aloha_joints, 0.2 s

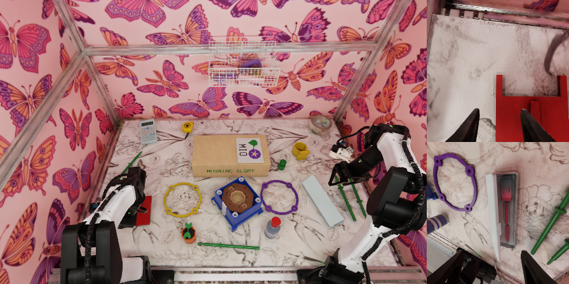R joints -25 107 92 -88 -17 -39, 290 -381 133, -8 36 -93, 20 -91 -37, 69. L joints 5 77 42 -55 -31 -92, 188 403 62, -5 50 -86, 99 11 1, 48. Camera -128 62 880, 64 1 -77, 0 -100 -1
[0.085, 1.349, 0.739, -0.965, -0.533, -1.606, 0.51, -0.436, 1.866, 1.601, -1.534, -0.295, -0.679, 0.74]

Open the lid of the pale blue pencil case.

[0.085, 1.349, 0.739, -0.965, -0.533, -1.606, 0.51, -0.569, 2.007, 1.574, -1.527, -0.607, -0.911, 0.75]
